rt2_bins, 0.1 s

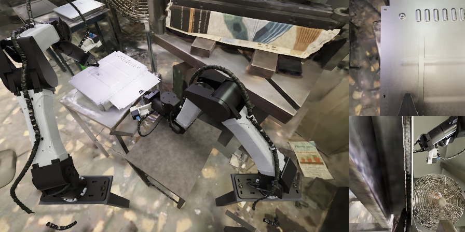R 388 134 50, 68 73 -1, 0 1 100, 2. L 564 376 69, 40 -35 -85, -64 -77 1, 0. Camera -84 -2 561, 56 -1 -83, -1 -100 1

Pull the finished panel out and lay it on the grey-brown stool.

0 127 128 128 128 128 127 255 128 128 128 128 128 128 254
